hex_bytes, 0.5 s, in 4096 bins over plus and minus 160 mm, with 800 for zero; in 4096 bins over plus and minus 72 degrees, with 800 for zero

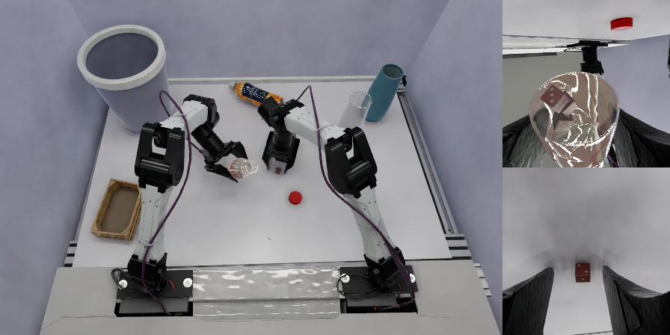R 88 941 541, 1 100 3, 96 0 -28, 51. L -30 847 468, 61 62 -49, 66 -6 75, 60. Camera 956, 0 87 50, 100 0 0

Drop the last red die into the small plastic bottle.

7FE7FE8038057FE80566E800800800800800800585
